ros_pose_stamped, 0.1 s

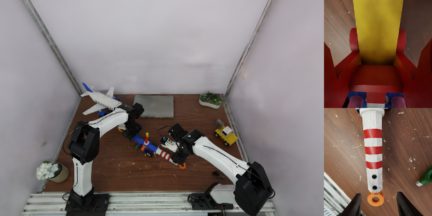R 188 -141 111, 9 17 -98, 85 -53 -2, 52. L 334 109 60, -1 -1 -100, 84 -54 -1, 52. Camera -120 -53 896, 63 -1 -78, -1 -100 1
right_pose: {position: {x: 0.1879, y: -0.1408, z: 0.1112}, orientation: {x: -0.871, y: -0.481, z: -0.079, w: 0.053}}
right_gripper: {position: 0.0524}
left_pose: {position: {x: 0.3339, y: 0.1086, z: 0.0601}, orientation: {x: -0.877, y: -0.481, z: 0.007, w: 0.000}}
left_gripper: {position: 0.0519}

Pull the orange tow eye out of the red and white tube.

right_pose: {position: {x: 0.1766, y: -0.1532, z: 0.0988}, orientation: {x: -0.862, y: -0.491, z: -0.102, w: 0.070}}
right_gripper: {position: 0.0529}
left_pose: {position: {x: 0.3347, y: 0.1103, z: 0.0621}, orientation: {x: -0.875, y: -0.484, z: 0.002, w: 0.002}}
left_gripper: {position: 0.0378}
